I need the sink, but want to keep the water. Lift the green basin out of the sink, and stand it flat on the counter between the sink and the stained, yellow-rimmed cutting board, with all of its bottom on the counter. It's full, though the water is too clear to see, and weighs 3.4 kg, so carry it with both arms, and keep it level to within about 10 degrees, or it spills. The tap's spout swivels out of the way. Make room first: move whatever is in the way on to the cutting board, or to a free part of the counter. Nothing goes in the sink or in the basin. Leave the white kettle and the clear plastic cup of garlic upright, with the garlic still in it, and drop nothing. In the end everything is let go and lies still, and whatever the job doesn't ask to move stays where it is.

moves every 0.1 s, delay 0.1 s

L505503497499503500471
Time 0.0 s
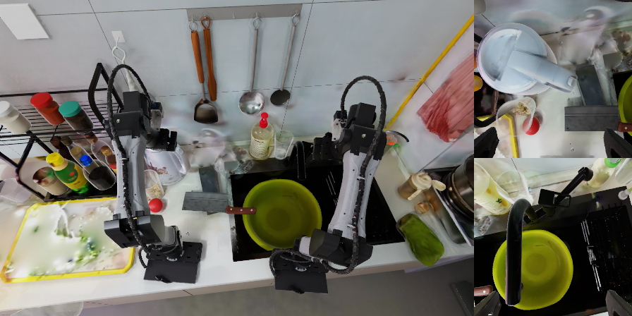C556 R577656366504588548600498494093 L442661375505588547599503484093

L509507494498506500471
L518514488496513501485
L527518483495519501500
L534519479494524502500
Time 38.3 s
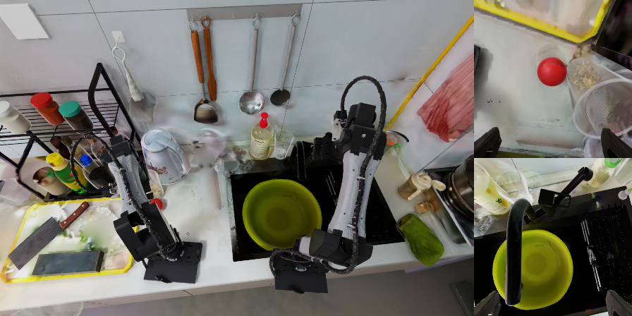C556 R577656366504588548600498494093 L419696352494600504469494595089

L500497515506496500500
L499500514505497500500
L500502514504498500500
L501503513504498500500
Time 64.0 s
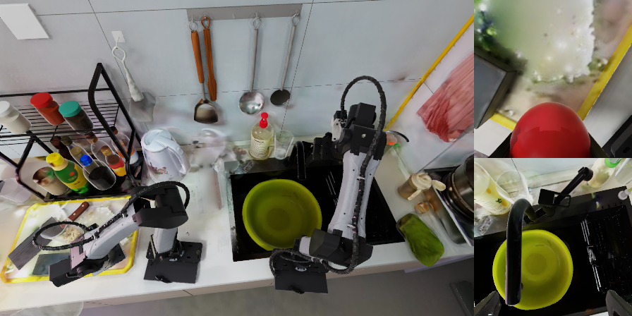C556 R577656366504588548600498494093 L399720300482594530588502548051

L501517505504502501500
L503516505504501500500
L503512506505501500500
L504512506505501499500
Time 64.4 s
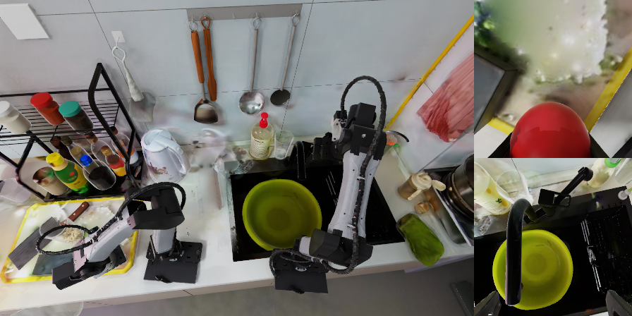C556 R577656366504588548600498494093 L398724299480594529588503548051

L504512507505501499500
L505514508505501499500
L506514508505501499500
L506511508505501499500
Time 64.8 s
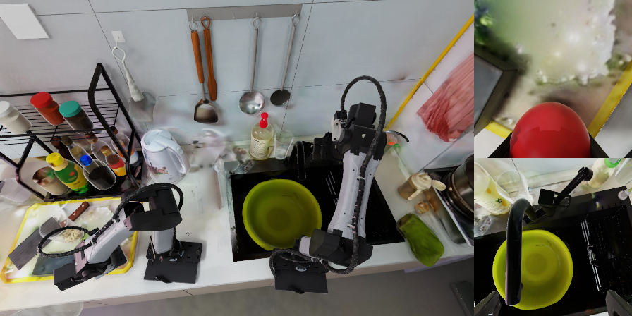C556 R577656366504588548600498494093 L398727299480594529588504548051

L506508508505501499500
L506505508505501499500
L506505508505501498500
L507505508505501498500
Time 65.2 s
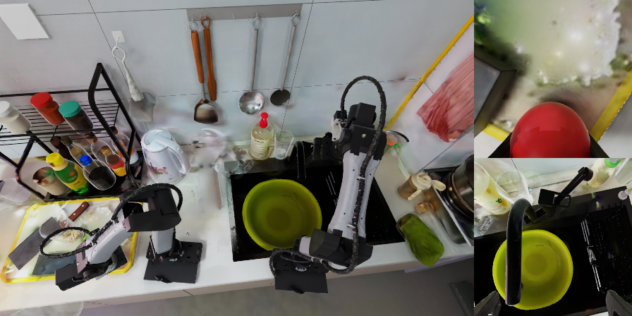C556 R577656366504588548600498494093 L398728299480594529588504548051

L507505508505501498500
L507505508505501498500
L507505508505501498500
L507505508505501498500
L506504508505501498500
L505503506504501499500
L505503505503501499500
L505503504
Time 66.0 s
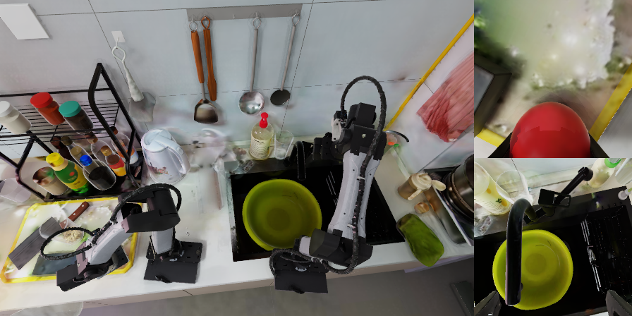C556 R577656366504588548600498494093 L398728300480593532588503548051

L505503504
L505502504
L505502503
L505502503
L505502503
L505502503
L505502503
L505502503
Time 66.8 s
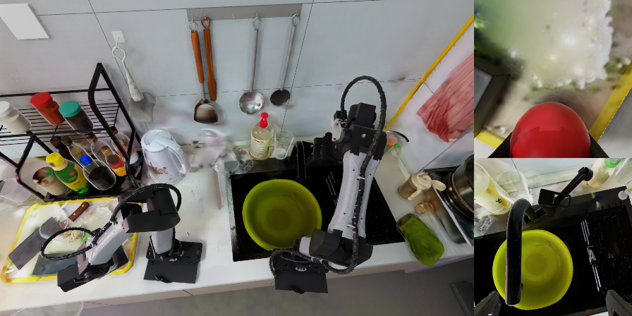C556 R577656366504588548600498494093 L398728300479592532588503547051

L504502503
L503502502
L503502501
L503502501
L503501501500500498526
L503500501500500498526
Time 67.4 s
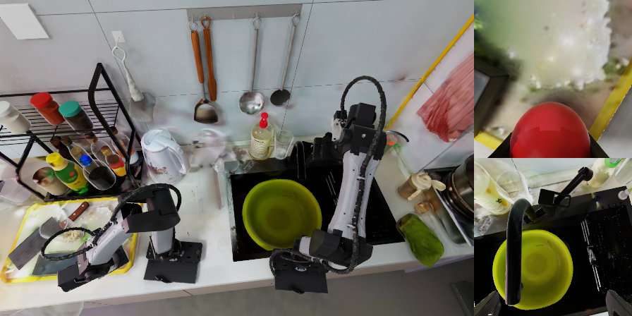C556 R577656366504588548600498494093 L398729300479592533588503547056

L502498501500500498516
L501497500
L500487500
L499477500499501500500
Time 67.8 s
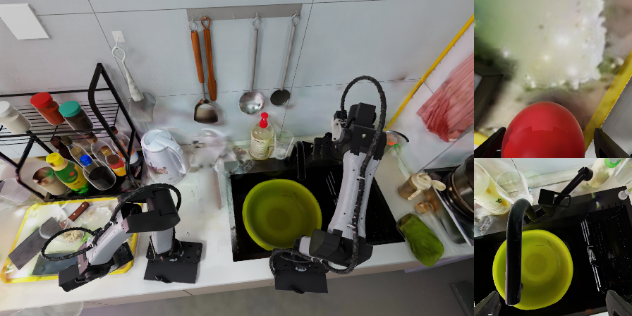C556 R577656366504588548600498494093 L400729301481592534588501547076

L496458504499507501500
L494442507498512502500
L496443514498519501500
L502451521498523499500
